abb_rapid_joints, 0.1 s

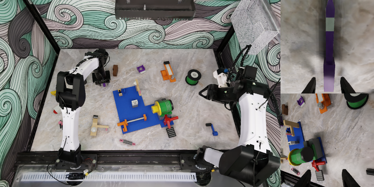R joints -19 73 69 -69 -31 -8, 270 -307 221, 42 41 -81, 0 -89 -45, 50. L joints -10 136 110 -64 0 -22, 448 218 20, 1 1 -100, 19 -98 -1, 41. Camera -90 0 890, 48 -1 -88, 0 -100 1
T_ROB_R: MoveAbsJ [-19.3,73.5,69.5,-69.1,-31.5,-8.3], vmax, fine, tool0;
T_ROB_R: g_MoveTo 49.5;
T_ROB_L: MoveAbsJ [-10.0,136.0,109.5,-63.7,-0.3,-22.3], vmax, fine, tool0;
T_ROB_L: g_MoveTo 40.7;

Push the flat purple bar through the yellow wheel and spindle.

T_ROB_R: g_MoveTo 49.2;
T_ROB_L: MoveAbsJ [-9.9,136.9,111.0,-65.0,-0.2,-22.7], vmax, fine, tool0;
T_ROB_L: g_MoveTo 0.0;
